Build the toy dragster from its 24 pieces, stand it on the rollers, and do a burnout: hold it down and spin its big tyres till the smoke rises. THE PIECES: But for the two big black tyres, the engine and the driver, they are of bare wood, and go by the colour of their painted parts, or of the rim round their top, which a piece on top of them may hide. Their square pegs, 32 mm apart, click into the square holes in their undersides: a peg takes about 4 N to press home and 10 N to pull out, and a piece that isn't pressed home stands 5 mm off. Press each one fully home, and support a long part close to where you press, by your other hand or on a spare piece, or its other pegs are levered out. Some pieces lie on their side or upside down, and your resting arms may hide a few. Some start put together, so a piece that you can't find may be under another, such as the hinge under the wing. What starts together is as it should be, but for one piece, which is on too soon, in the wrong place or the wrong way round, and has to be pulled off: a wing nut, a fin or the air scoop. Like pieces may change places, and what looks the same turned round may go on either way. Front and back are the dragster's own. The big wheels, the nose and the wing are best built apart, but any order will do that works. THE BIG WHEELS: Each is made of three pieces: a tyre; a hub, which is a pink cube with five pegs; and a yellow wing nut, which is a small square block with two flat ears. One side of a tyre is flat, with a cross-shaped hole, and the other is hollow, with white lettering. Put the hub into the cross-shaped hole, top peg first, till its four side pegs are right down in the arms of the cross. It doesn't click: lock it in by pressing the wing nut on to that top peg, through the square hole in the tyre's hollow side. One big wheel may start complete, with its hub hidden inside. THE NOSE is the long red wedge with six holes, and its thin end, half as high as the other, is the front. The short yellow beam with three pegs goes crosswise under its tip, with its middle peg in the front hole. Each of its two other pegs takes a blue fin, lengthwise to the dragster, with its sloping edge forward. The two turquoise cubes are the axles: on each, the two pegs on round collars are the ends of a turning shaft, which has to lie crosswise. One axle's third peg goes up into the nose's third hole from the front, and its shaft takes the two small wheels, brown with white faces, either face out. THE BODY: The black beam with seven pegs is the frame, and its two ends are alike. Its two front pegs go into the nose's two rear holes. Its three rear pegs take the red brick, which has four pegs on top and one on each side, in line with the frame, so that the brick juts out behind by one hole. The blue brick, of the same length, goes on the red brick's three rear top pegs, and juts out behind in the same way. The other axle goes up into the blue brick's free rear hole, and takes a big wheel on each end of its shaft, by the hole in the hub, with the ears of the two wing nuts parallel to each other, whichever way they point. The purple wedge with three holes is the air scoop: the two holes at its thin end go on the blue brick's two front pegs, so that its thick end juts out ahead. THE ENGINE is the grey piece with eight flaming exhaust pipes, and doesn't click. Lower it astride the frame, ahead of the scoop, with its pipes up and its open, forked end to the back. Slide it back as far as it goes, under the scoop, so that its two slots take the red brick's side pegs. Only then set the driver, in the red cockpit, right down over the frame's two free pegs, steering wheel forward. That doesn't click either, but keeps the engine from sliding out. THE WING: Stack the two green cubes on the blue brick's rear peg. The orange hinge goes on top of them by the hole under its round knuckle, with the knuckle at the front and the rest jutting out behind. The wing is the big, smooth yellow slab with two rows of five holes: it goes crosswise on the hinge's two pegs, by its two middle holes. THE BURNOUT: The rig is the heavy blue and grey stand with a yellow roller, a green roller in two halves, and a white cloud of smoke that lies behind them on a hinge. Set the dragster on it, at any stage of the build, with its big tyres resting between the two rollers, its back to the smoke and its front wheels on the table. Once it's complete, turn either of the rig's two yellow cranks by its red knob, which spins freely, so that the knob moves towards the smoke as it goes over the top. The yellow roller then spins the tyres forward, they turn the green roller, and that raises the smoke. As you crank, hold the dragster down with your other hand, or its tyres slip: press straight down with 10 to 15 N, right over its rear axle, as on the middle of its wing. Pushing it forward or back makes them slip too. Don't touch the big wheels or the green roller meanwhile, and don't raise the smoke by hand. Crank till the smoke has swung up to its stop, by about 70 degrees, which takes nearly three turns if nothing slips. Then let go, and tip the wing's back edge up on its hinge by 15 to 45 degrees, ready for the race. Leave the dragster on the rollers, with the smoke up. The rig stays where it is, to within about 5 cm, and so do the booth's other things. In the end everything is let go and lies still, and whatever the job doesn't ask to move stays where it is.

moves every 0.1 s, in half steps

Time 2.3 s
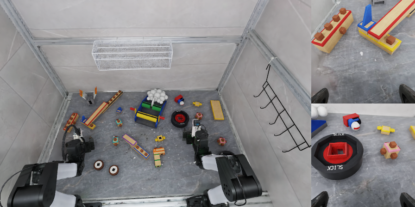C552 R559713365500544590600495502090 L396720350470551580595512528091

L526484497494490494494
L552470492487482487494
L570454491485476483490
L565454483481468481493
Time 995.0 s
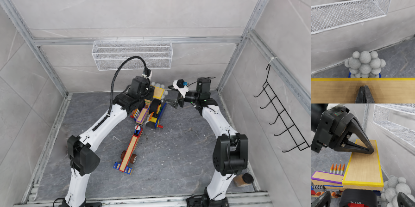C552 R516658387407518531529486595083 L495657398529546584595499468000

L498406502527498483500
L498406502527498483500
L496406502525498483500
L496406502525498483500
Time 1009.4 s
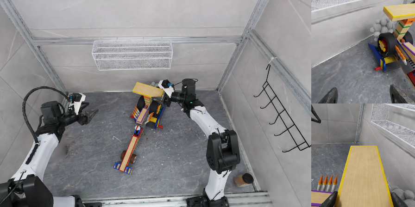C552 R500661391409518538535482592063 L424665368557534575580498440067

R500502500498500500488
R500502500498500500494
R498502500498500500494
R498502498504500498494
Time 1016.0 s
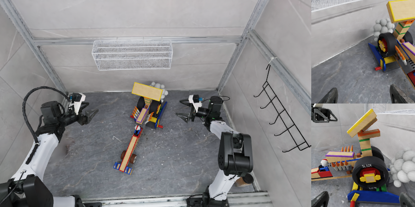C552 R533676378405507530530502595089 L424665368557534575580498440067

R500504500
hold
R500504500
R500504500
R500504500
R498504500
hold
R498504500
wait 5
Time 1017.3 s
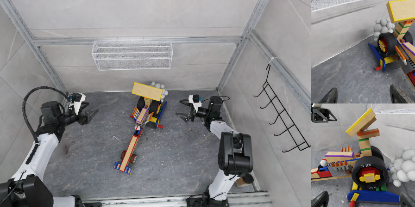C552 R533677378405508531531502595089 L424665368557534575580498440067

hold
hold
hold
hold
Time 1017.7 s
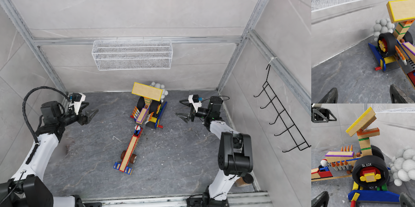C552 R533677378405508530531503595089 L424665368557534575580498440067

hold
hold
hold
hold
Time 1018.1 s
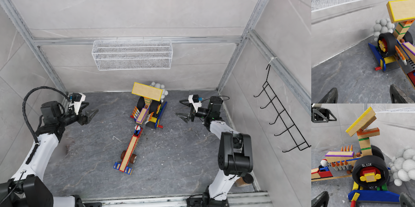C552 R533677378405508530531504595089 L424665368557534575580498440067

done
